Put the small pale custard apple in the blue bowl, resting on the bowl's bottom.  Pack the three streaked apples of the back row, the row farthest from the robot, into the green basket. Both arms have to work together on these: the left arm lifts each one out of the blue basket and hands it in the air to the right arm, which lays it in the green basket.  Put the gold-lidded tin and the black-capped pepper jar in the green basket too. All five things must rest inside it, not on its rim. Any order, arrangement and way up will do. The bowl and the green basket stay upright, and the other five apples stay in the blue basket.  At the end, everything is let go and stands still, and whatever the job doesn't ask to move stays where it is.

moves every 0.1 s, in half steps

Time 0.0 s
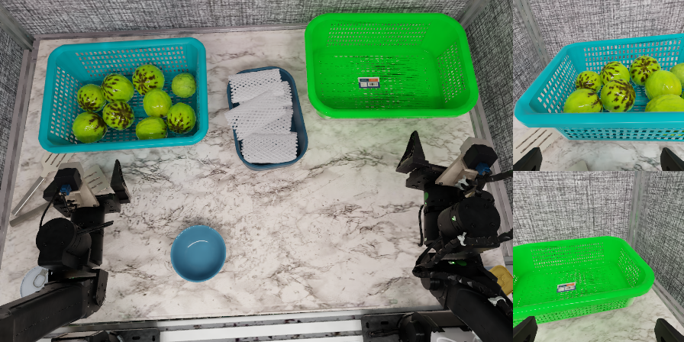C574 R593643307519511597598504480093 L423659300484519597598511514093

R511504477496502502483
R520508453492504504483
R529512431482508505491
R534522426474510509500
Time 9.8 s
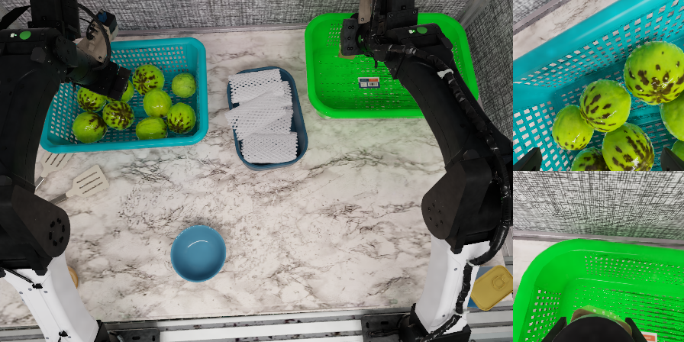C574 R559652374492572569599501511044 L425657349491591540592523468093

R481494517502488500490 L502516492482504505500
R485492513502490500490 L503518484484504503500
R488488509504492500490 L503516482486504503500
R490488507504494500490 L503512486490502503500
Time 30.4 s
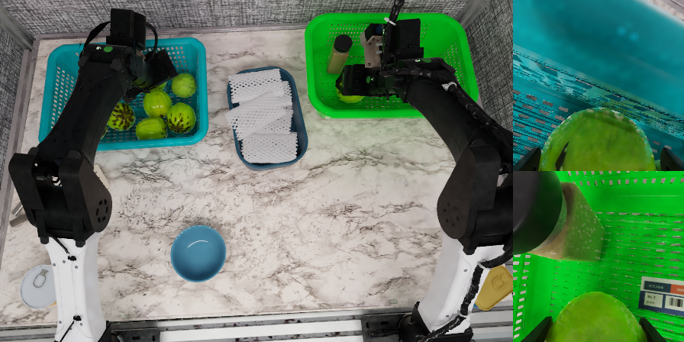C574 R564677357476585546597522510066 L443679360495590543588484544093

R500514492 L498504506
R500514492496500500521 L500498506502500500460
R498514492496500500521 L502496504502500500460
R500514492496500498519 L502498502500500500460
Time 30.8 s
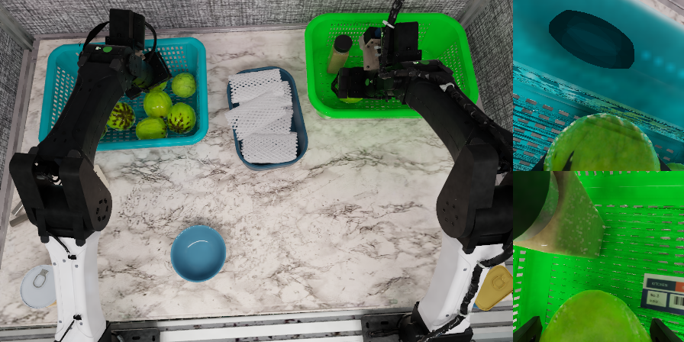C574 R564680356475586544597523510086 L443679361496590544588483543066

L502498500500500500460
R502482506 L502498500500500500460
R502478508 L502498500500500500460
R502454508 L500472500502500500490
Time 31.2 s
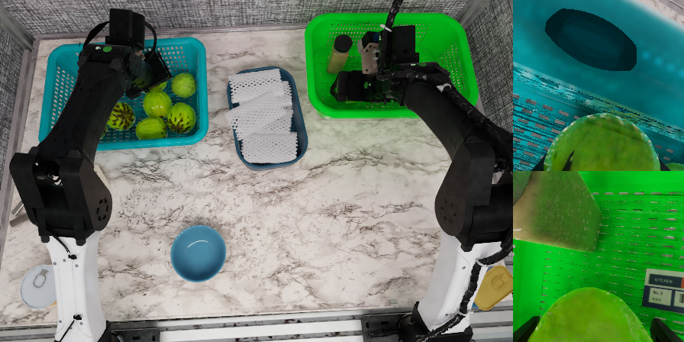C574 R564682355475587542597523509086 L443679361496590543589483543065

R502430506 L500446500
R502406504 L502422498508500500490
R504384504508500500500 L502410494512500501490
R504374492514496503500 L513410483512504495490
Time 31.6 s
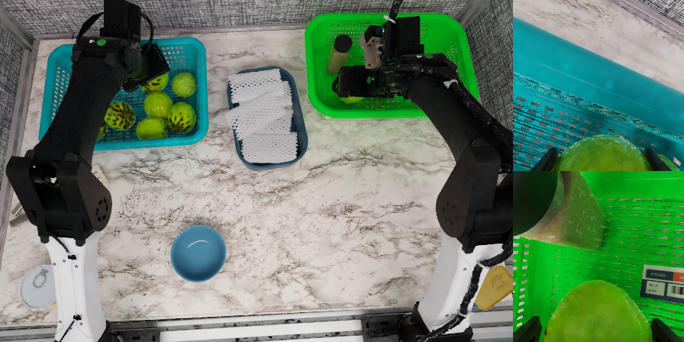C574 R564676355475588541597523509086 L443672363496588547588481543064

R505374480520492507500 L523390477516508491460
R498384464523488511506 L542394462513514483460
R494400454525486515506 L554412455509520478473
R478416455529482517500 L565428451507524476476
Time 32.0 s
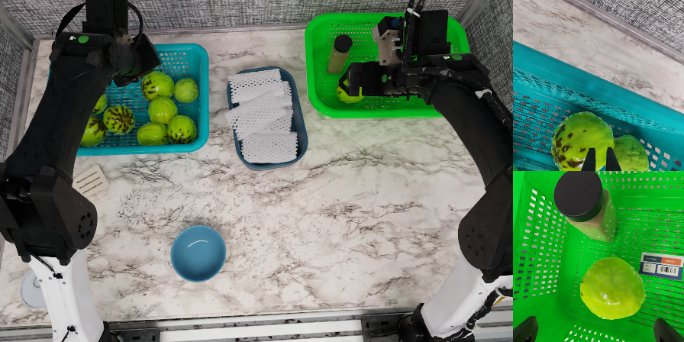C574 R564662348470583546595526515092 L446660358505585552589473537004

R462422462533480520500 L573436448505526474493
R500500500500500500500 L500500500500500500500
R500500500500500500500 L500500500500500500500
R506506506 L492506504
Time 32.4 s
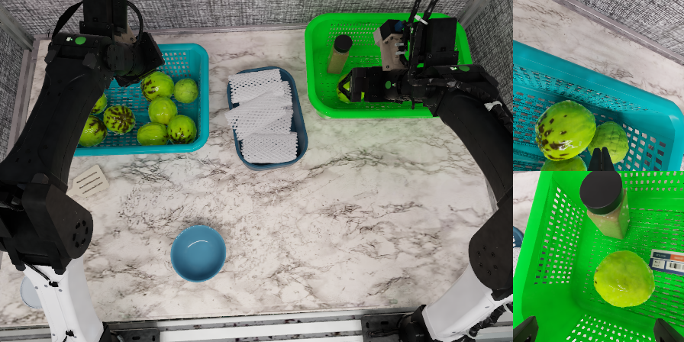C574 R563660345465581548594529519092 L451657357511584553589467532000

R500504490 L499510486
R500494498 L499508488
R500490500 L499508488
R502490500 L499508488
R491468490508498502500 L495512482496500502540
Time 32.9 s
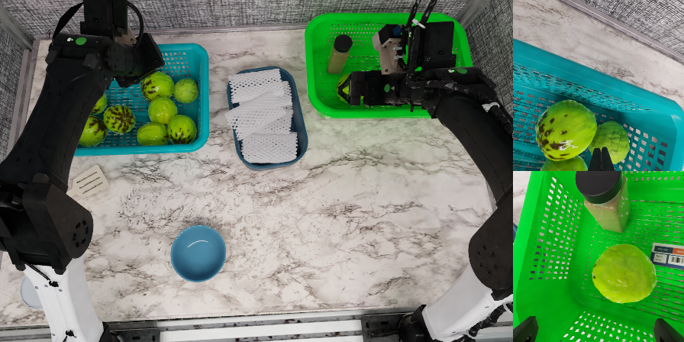C574 R563662344466582546594529518092 L451658357511584552589468533007

R477448479514496505500 L491512480496498502540
R459432470525490511500 L489506479496498502540
R442424467535486518500 L487482487502498502540
R428430466541480522500 L485472489504496502540
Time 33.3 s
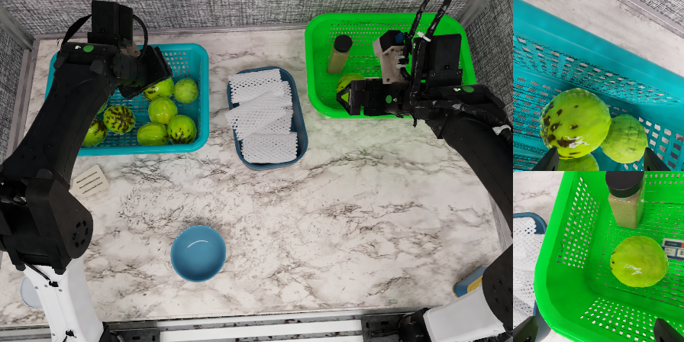C574 R559656336461576551592530524092 L450664353511588547589471535074

R423436468545480526500 L481472487502494502527
R421440472545478526500 L481472487502492504511
R419438472547478526500 L479474485500492504500
R417434474547478526500 L479476479496490504500
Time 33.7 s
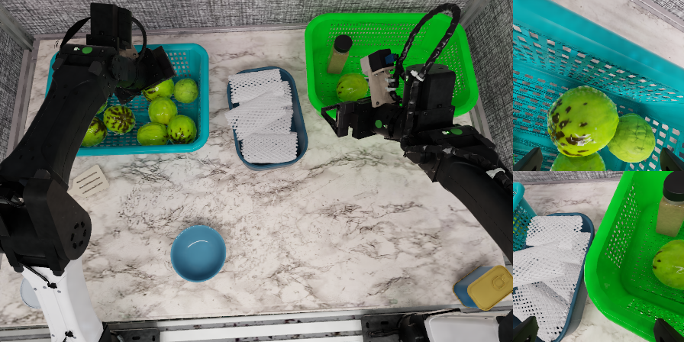C574 R549652328449563558586534538092 L449665352509589546589472536092

R417434470545478526500 L477478477492488504500
R419438468541480528500 L481496485496488504500
R420440466539480528500 L486512497502490502500
R420446462537480528500 L490530507506492500500
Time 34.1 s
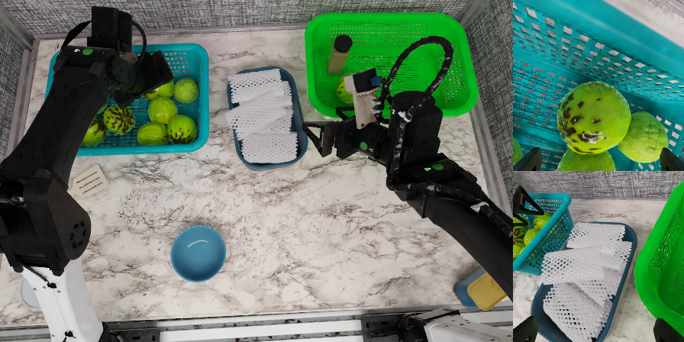C574 R537649320437548561578536552092 L447668350507590543589475539092

R424448462537480526500 L491540514506494500500
R445450477529486521500 L493520518506494500500
R451450482529488521500 L493518524506494500500
R455452484529488519500 L493530522502494500500
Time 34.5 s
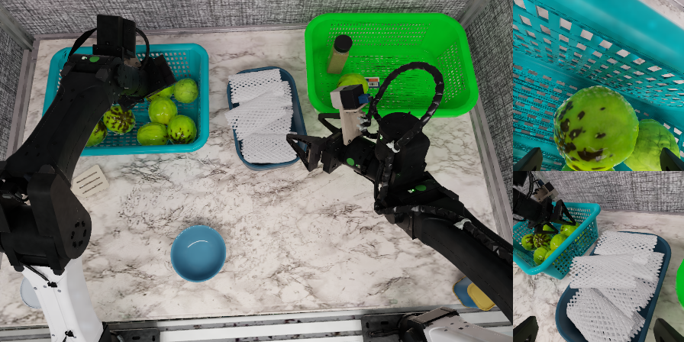C574 R529647315429537560571536561092 L447672352507589544588474539092

R455460478527486519500 L493534520
R459464478525486519500 L493526520
R465462484525488519500 L493512520504494500500
R469468486523488517500 L493504522506494500500
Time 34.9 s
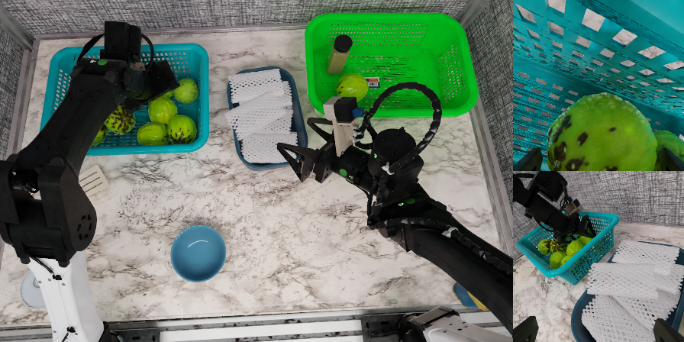C574 R524644311424526559565534568092 L447678353506590543588475539092

R471474489521490515500 L493502520506494500500
R476482493515492511500 L493504516504494500500
R478488493515490513500 L493508512
R478490491517488513500 L492510508500496500500
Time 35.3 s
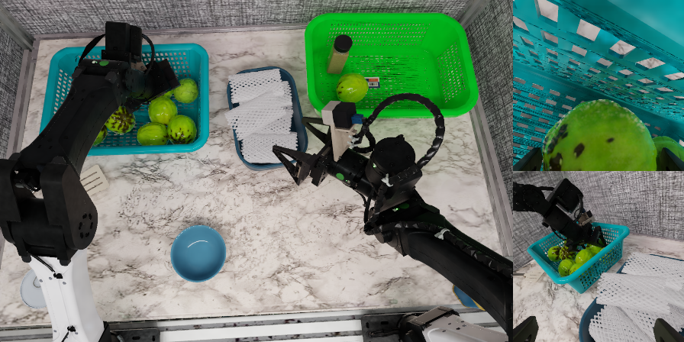C574 R522642309421518558561532573092 L448678354507589544588474539092

R477494489519486515500 L492512506498496502500
R481492489517488513500 L492512504
R482486493513490511500 L492508504
R486482495512494509500 L492504502
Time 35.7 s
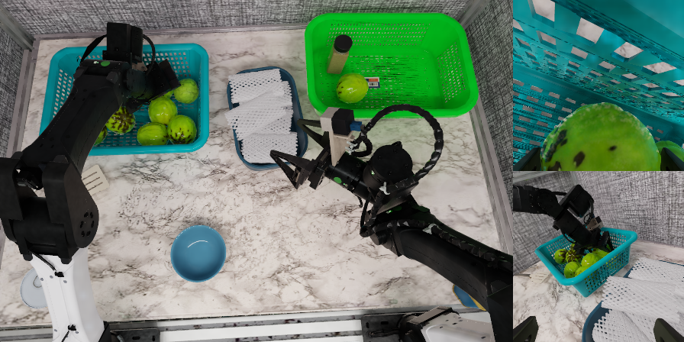C574 R520643308418512556557530577092 L447679354506590544588474539092

R488486497508496506500 L494504502
R490494498504496504500 L494504502
R492500500 L494504502
R494504500 L494502500
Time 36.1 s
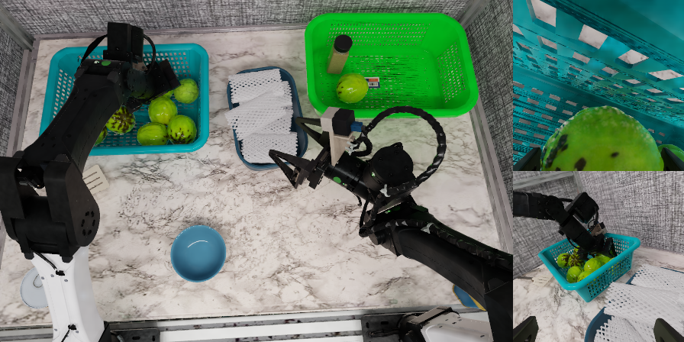C574 R519641308417508555555529578092 L447680354505590544588475540092

R496502500 L496500498
hold
hold
hold
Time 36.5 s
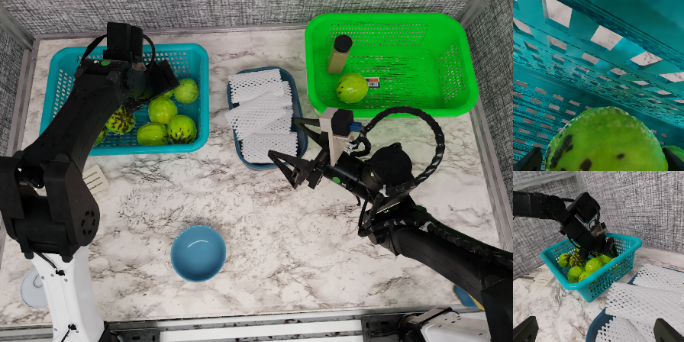C574 R519642308417508555554529579092 L447680354505590543588475541092

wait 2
L500498500500500500494
L500498500500500500494
L500498500500500500488
L500498500500500500488
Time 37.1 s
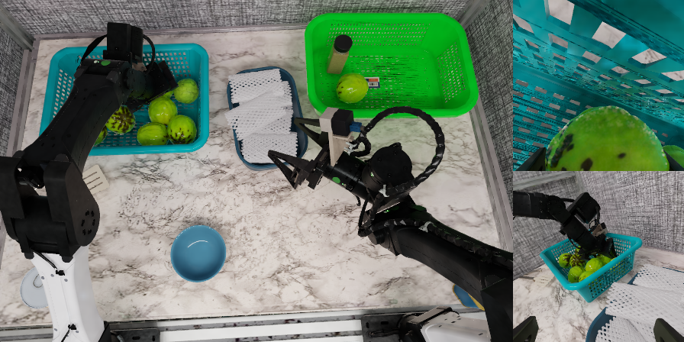C574 R519641308417508555554529579092 L447680354505590543588476541081

L500498502500500500488
L500498502500500498488
L500498502500500500488
L500500502500500498488
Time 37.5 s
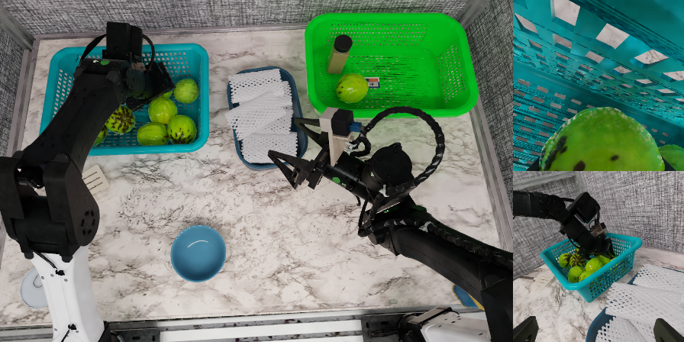C574 R519641308417508555554529579092 L446680354505590543588476541071

L502500502502500498488
L502502502500500500488
L502502502500500500494
L502500502500500500494
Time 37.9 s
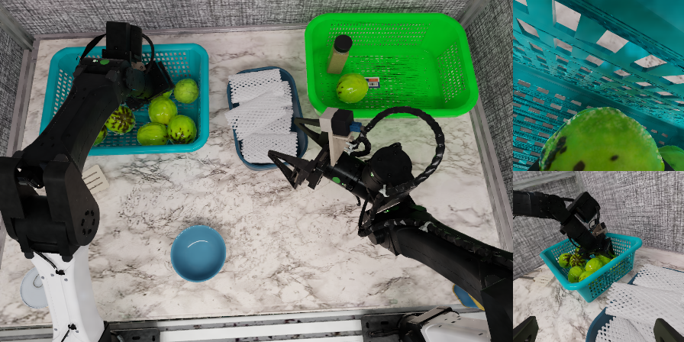C574 R519641308417508555554529579092 L446680354505590543588476542070

L502500500500500500494
L502500500500500500504
L502474502502500500500
L500448506
L502422506506500498500
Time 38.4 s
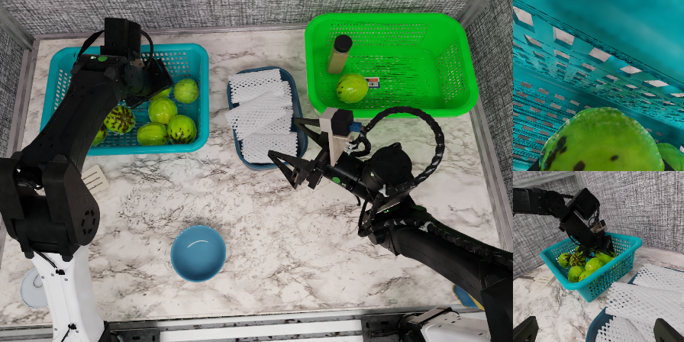C574 R519642308417508555554529579092 L446676355505590544587475541070

L504410502508500498500
L517416483506506494500
L529406471506510490500
L548390468509516482500
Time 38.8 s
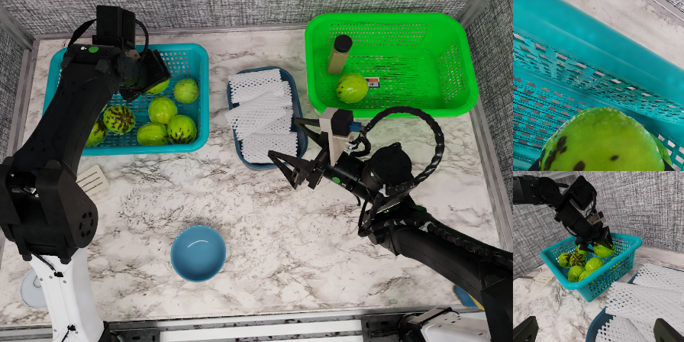C574 R519642308417508554554529579092 L447669355507589545587473541070

L558384463509522476500
L566398455503524472500
L575414448497528472500
L583426442495532472500
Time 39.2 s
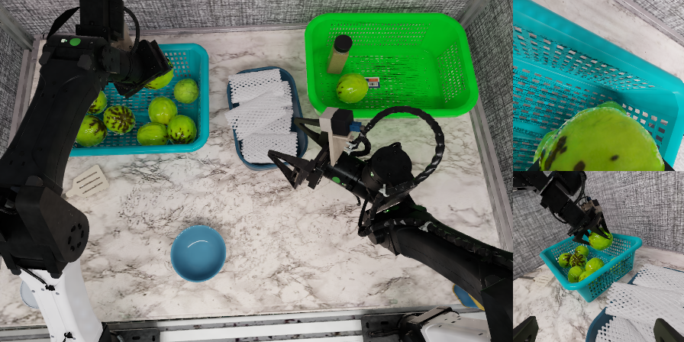C574 R519642308417508555554529579092 L454658351520587544586462534070

L589424440495534472500
L591420438495534472500
L591416436498532470500
L593424435496532470500
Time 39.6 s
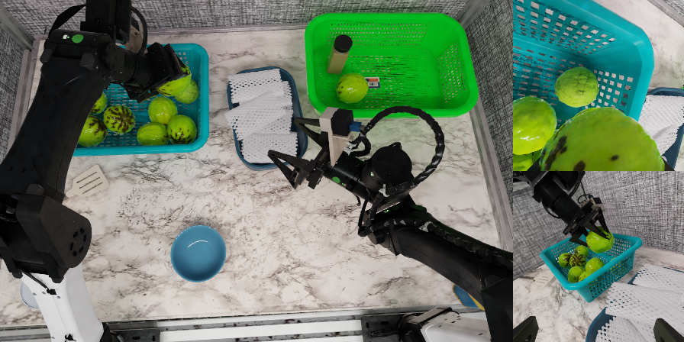C574 R519642308417508555554529579092 L465653344536586536584453527070

L594432431494532470500
L596442431494532470500
L596446431492532468500
L595446433494532468500
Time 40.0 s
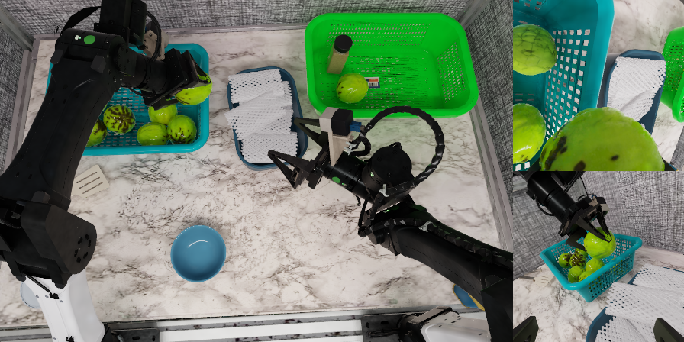C574 R519642308417508555554529579092 L477650336551583525580444521070

L596450431492532466500
L596452429492532466500
L594456429492530466500
L569462441493524474500
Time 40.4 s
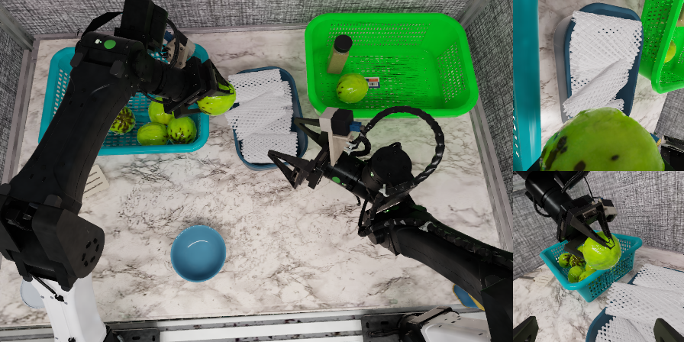C574 R519642308417508555554529579092 L488648330562577515575436516070

L563462447495522474500
L556460453497520474500
L554464455497520474500
L552464455497520474500
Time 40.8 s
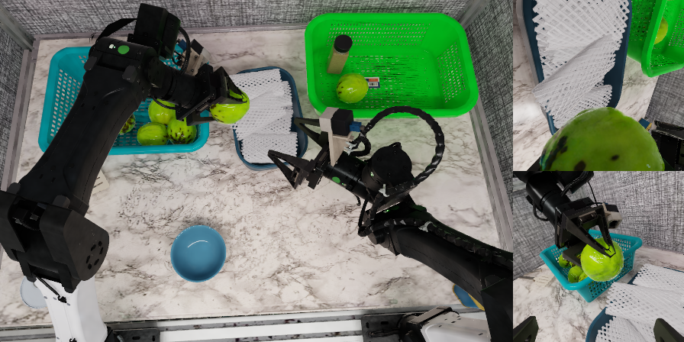C574 R519642308417508555554529579092 L495648325569572507571431514070

L548462460499520474500
L542466466501518476500
L538470468501518478500
L531474472501516482500
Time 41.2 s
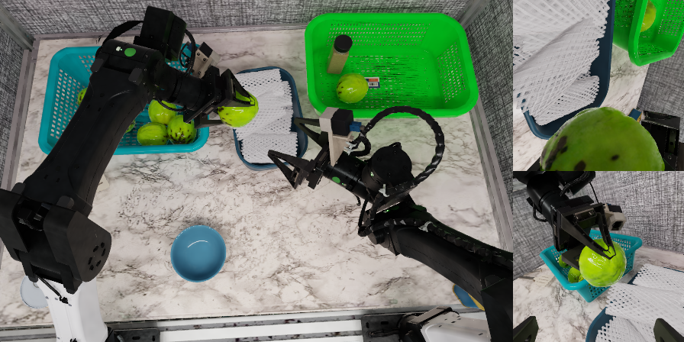C574 R519642308417508555554529579092 L500646322575566502565425512070

L531476472501518480500
L531478472499520478500
L534480470497522476500
L529486473497520478500
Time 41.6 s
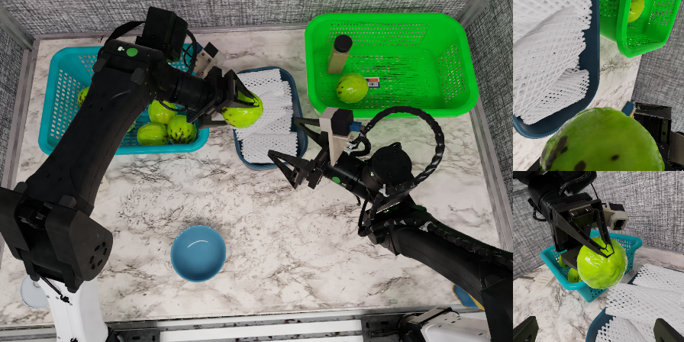C574 R519642308417508555554529579092 L502645321579561498561421509070

L525488475497516484500
L521486477499512488500
L519484481499510490500
L517484481500510490500
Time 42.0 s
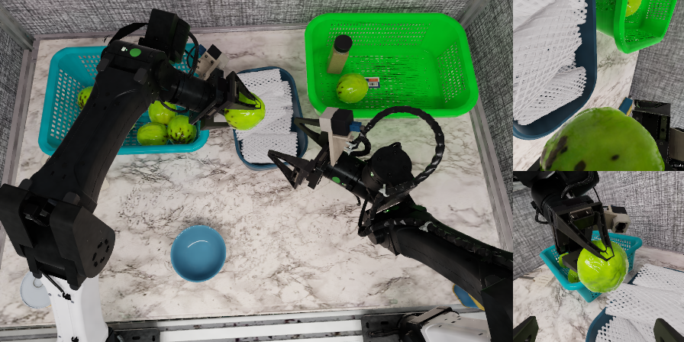C574 R519642308417508555554529579092 L503645320581559495559420508070

L517484483500510490500
L513488485500508492500
L509492488500504494500
L504496494
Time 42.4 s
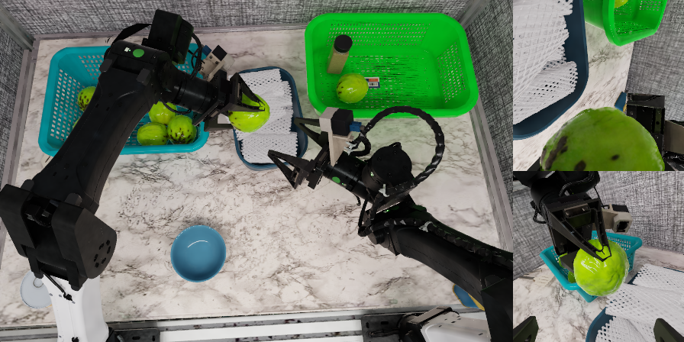C574 R519642308417508555554529579092 L505643318583556492556417506070

hold
hold
L498496500
L498494500
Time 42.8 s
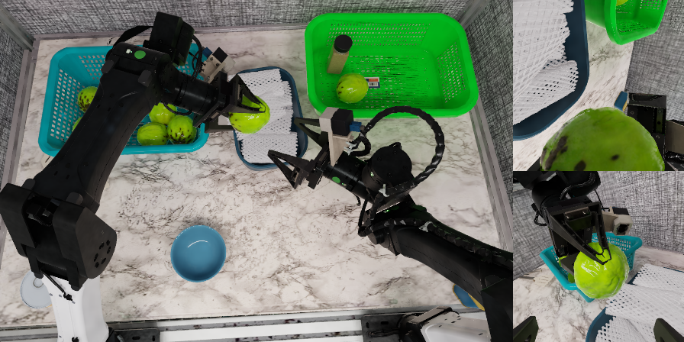C574 R519642308417508555554529579092 L505644318583555492556417507070

L498492500
L498490500
L498488500
L498488500
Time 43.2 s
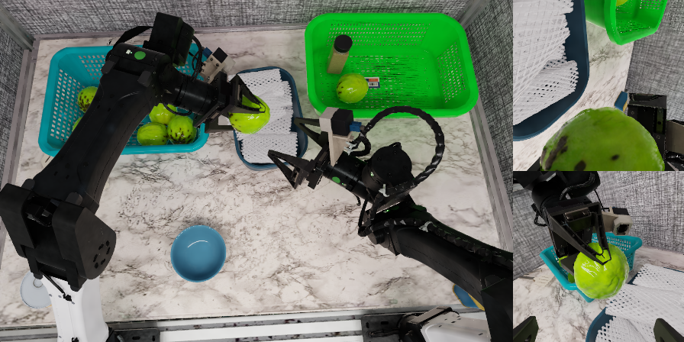C574 R519642308417508555554529579092 L505644318583555492556417506070

L498492500
hold
hold
L498504502
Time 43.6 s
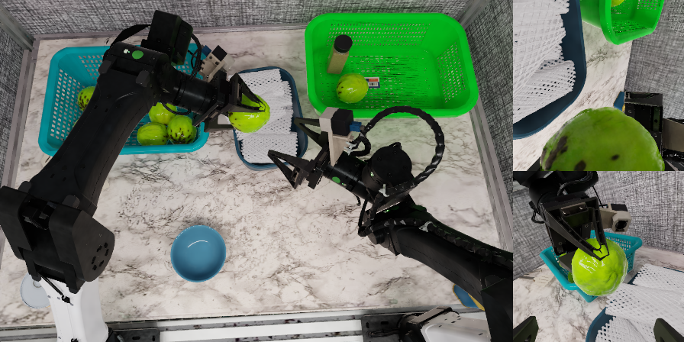C574 R519642308417508555554529579092 L505643318583555493555417506070

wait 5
R483498513
R467494528
R450496540
R446510543
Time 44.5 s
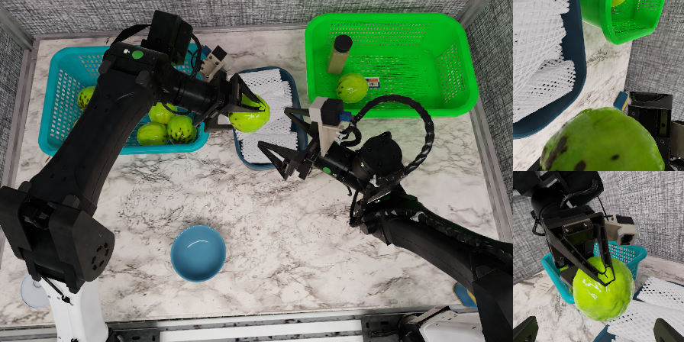C574 R513638312415505553552527581092 L505643318583555493555417506070

R450520542492502498500
R454524538492502498500
R460522534492504498500
R465522528492504498500
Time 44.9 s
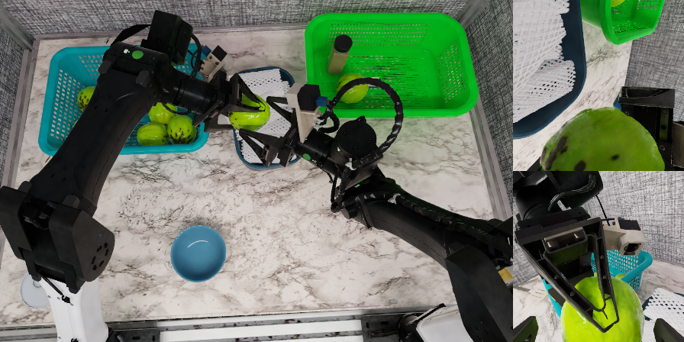C574 R505639318415506553552528581092 L505643318583555493555417506070

R469520524494504498500
R475520521494504498500
R481522517494504498500
R485522515494502498500
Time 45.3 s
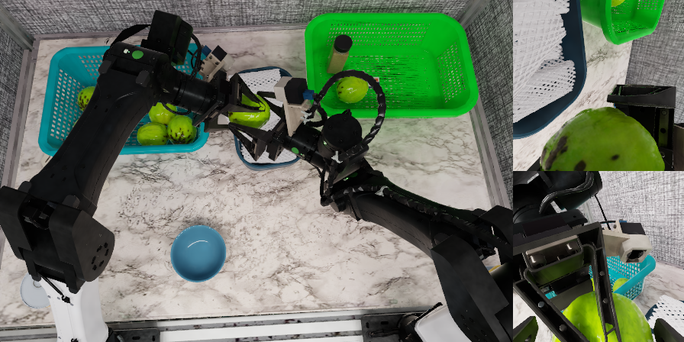C574 R501639320415506553552529580092 L505643318583555493555417506070

R492520510494502498460
R496520508494502498460
R498518502496502498460
R496516500496500498460
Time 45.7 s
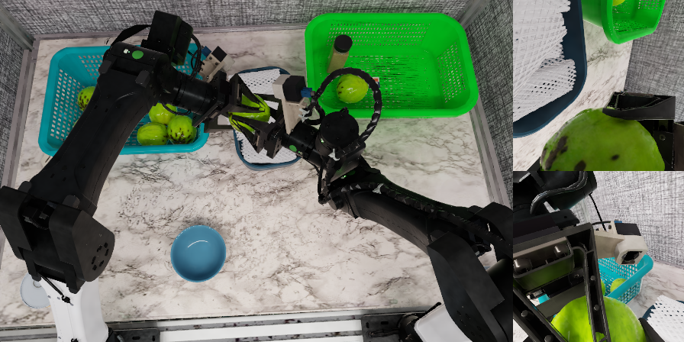C574 R501640322416507554554529579064 L505643318583555492556417506070

R496516500496500498460
R496516498496498498460
R496516498 L502500502500500500524
R496514498 L502500502500500500524
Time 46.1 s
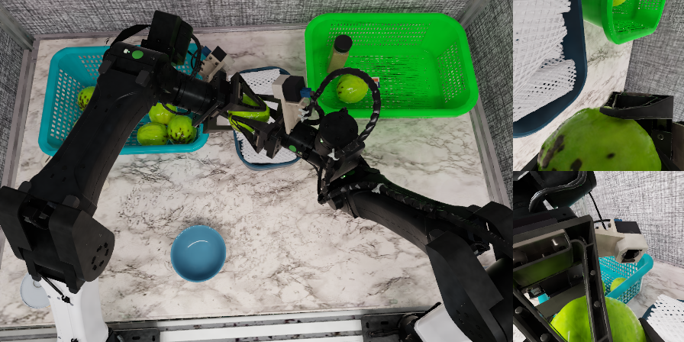C574 R500640322416507554554529579064 L505643318583555493556417506078

R498512500 L502500502500502500515
hold
hold
hold
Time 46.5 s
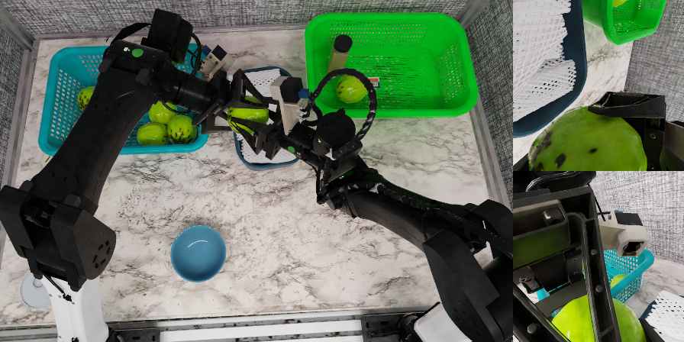C574 R500642322416508554554530579064 L505643318583556492556417507092

R528504497 L484492501504500498500
R554508495 L466480502506500496500
R574512502498502498490 L454468504512502493500
R585504516498504498490 L440458505519502489500
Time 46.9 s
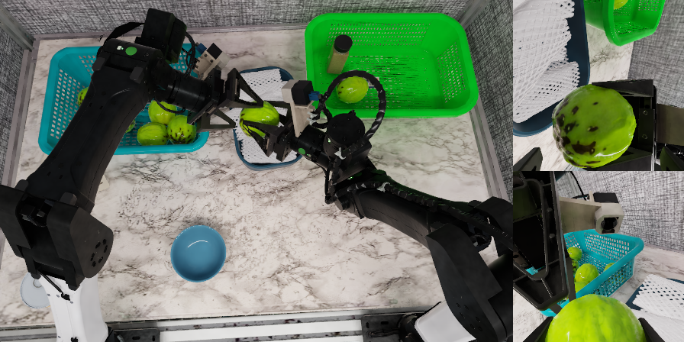C574 R505647322417512554555532577064 L502643319583556493556417504093

R579478530500508498490 L440464505529504489500
R570470534496508496490 L446474499537506490500
R566470537492510494490 L456482498542510492494
R566468543490512492490 L462486502548510492494
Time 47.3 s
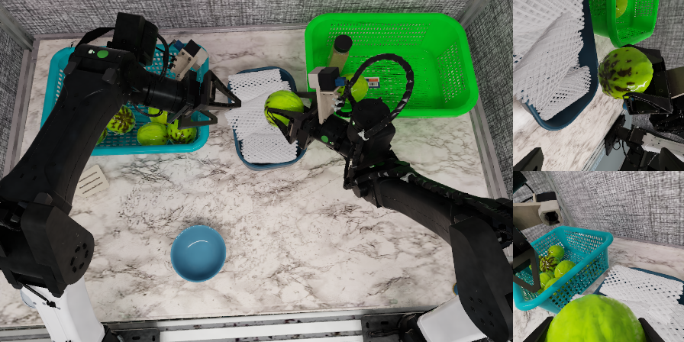C574 R519648330422519560562536570064 L492643321584554500554416492089

R568470545491514490490 L464488508552510495488
R570476544489516489490 L461488510554508497488
R572480540487516489490 L459486514556508499488
R574482540485516487490 L457488516556508501494
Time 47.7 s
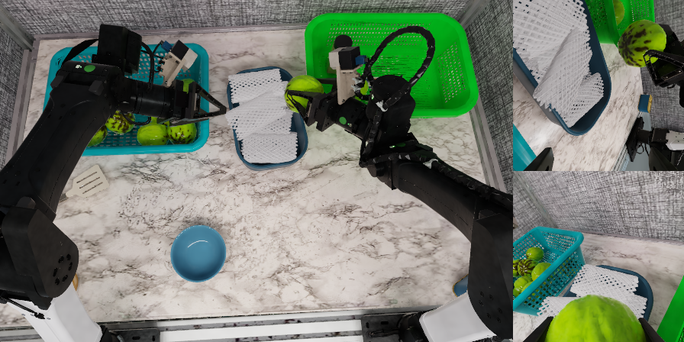C574 R530648338429529564570539560064 L486646322585553508552419473073

R578482540485516487490 L453494518556506505500
R578482540485516487490 L449500519554504509500
R578490540483518487490 L445504523549504516500
R578500540481518485490 L440506531547504522500
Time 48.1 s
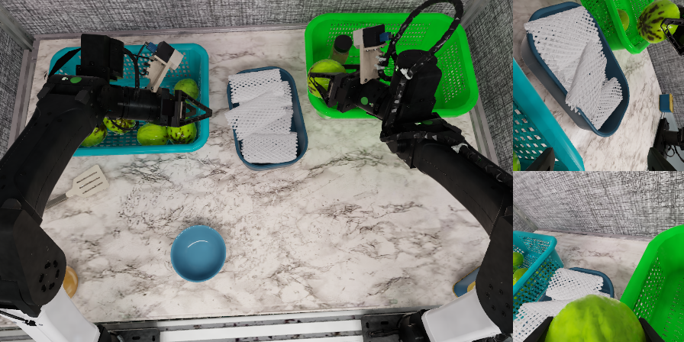C574 R540646345436537567576540551064 L480649324584553515554427458073

R578512542479518485490 L440508535539504530500
R578526542477520483490 L440514537530504538500
R580536540475520483490 L444518541520506541500
R578536540475520483490 L446532539508506544500
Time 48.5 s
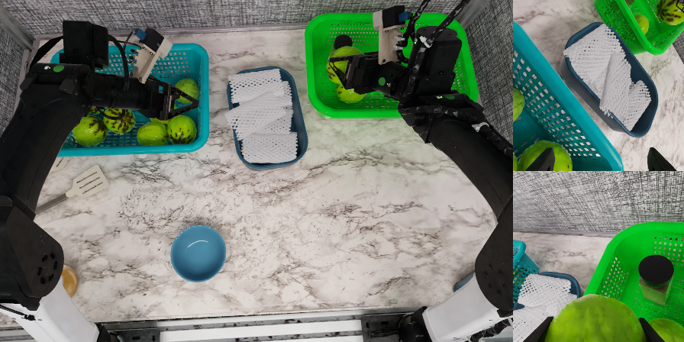C574 R553647354446548569584539538064 L472649332575562525563447444073

R580532540475520485490 L446546533498506546500
R580530542477520485490 L445552525490506548500
R580530540475520485490 L445548523490506548500
R578532538475518485490 L445544519490508548500
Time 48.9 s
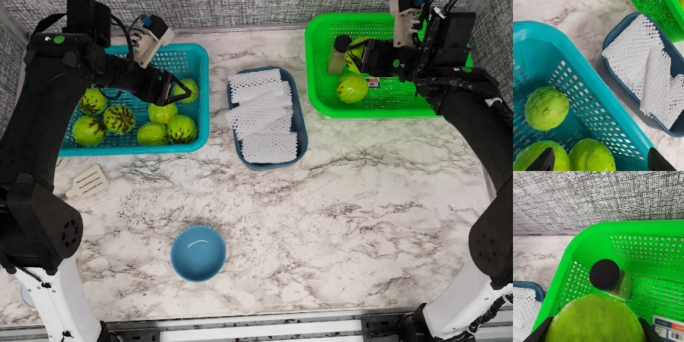C574 R564651362456559568589537525064 L466654341561576524571462440073

R557526521481514487490 L458536502490506536500
R551526515483512487490 L462534498492506532500
R545524512483512489490 L468532496493506528500
R545518520485512489490 L472526509499508526500
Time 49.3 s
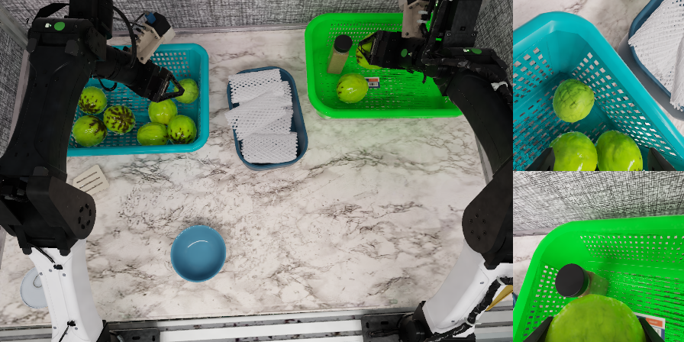C574 R570654366463566565592535517064 L461656344551583522573472438073

R543518518485512489490 L476526507501508524500
R543518512485512489490 L478526499501508522500
R538516508486512491490 L480522499503506520500
R532514504488510491490 L484518505505506516500
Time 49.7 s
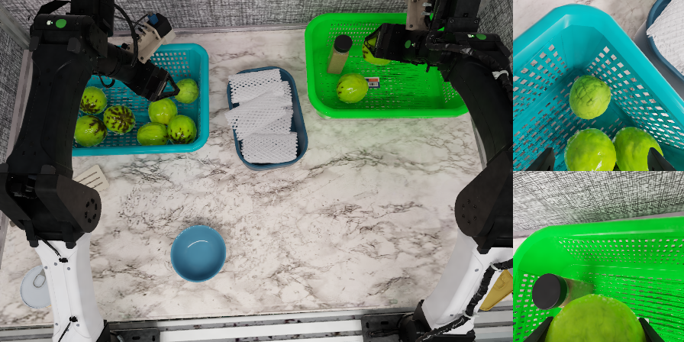C574 R575655370470572563594532509064 L458659346543587524573482434073

R526512501490508494490 L486516505503504514500
R526508503490510494490 L488514505507506514500
R528508505488512491490 L490514509511508515500
R530508507486514491490 L491514512515508517500
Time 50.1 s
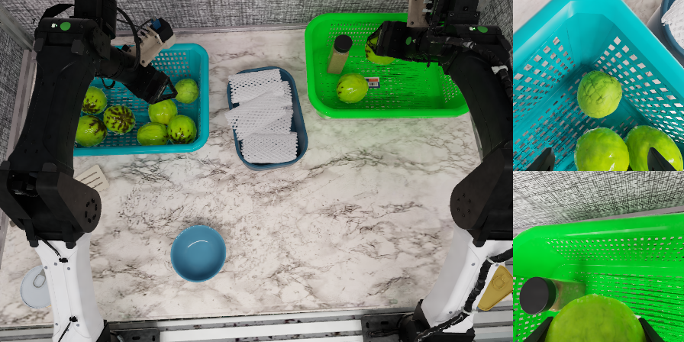C574 R577656371474575561596529505064 L456663347539589524571487431073

R526510505488512493490 L494496510515508515500
R518512497490510496490 L498474510515506511500
R514512493492506498490 L500458510516502505500
R512508495494504498490 L500458506514500503500
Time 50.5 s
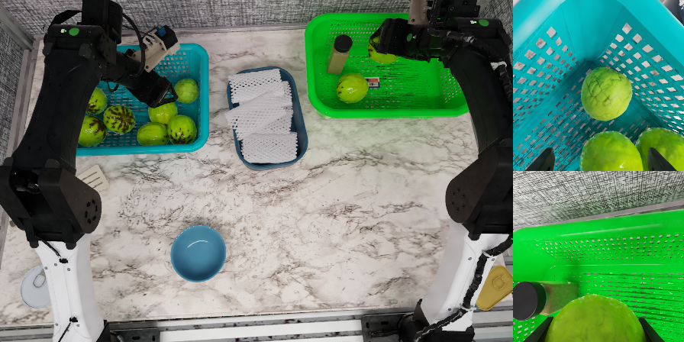C574 R579657371478578559596528500064 L455666347536590524570491429072

R510504499 L500460504512500503500
R510502500 L500462502510500502500
R508500500 L502472502506500502500
R506500500 L502486500
